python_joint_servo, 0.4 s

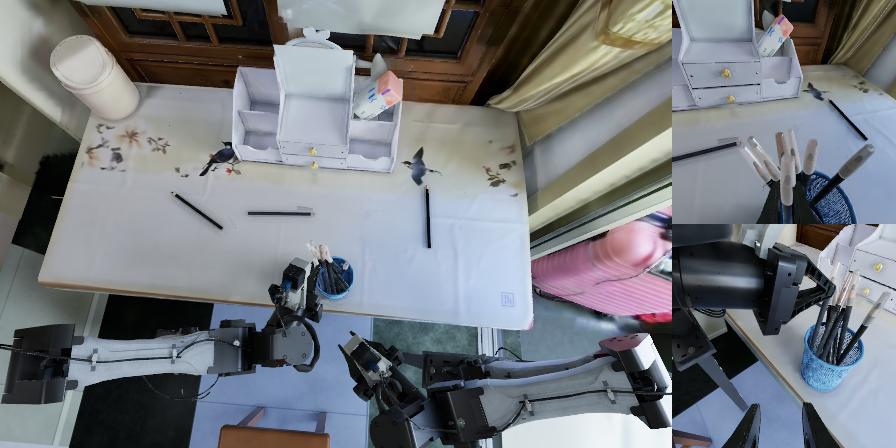R joints 108 56 31 -16 51 34, 46 -27 166, 59 69 -42, 76 -65 1, 30. L joints -82 65 28 6 -57 -34, 180 51 169, 90 -34 -29, -32 -94 12, 10. Camera 51 0 885, 30 2 -95, 8 -100 0
right.servo_j([1.888, 0.981, 0.544, -0.284, 0.893, 0.589])
right.gripper.move(0.030)
left.servo_j([-1.424, 1.138, 0.493, 0.096, -0.995, -0.598])
left.gripper.move(0.010)

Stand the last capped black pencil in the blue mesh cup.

left.servo_j([-1.427, 1.141, 0.493, 0.096, -0.997, -0.600])
left.gripper.move(0.025)
